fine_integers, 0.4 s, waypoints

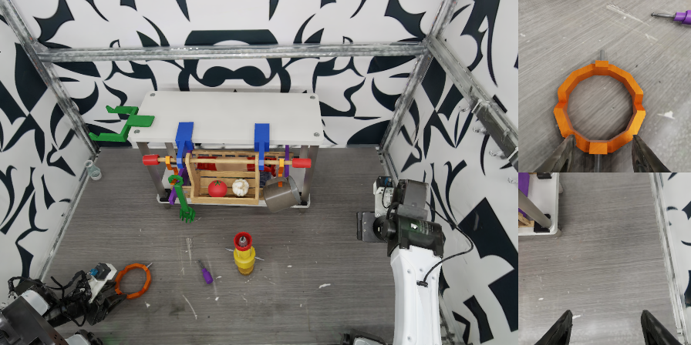R 268 -362 222, 57 -5 -82, -8 -100 1, 65. L 178 313 31, 55 -51 -66, -66 -75 2, 52. Camera -110 -83 889, 63 0 -77, -1 -100 -1
26832,-36164,22235,29673,-1191,9254,6487,17766,31278,3123,24452,-9126,10901,5240

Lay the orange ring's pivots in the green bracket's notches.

26832,-36165,22237,29666,-1168,9266,6540,17980,31654,2990,24582,-9464,10932,5128
